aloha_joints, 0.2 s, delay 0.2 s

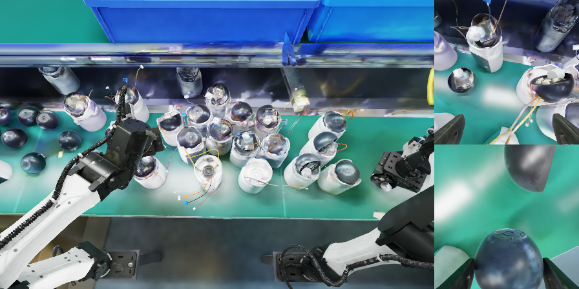R joints -43 107 82 -61 2 -9, 259 -561 82, 3 -8 -100, -57 -82 4, 72. L joints -31 76 57 -29 -28 -32, 347 193 183, 74 10 -66, 18 -98 5, 93. Camera 43 -33 825, 39 1 -92, 1 -100 0
[-0.540, 1.335, 1.000, -0.509, -0.489, -0.556, 0.99, -0.752, 1.859, 1.427, -1.062, 0.031, -0.155, 0.77]

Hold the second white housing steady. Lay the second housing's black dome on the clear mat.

[-0.289, 1.293, 1.104, -0.694, -0.321, -0.454, 1.00, -0.768, 1.908, 1.398, -1.005, -0.004, -0.151, 0.75]
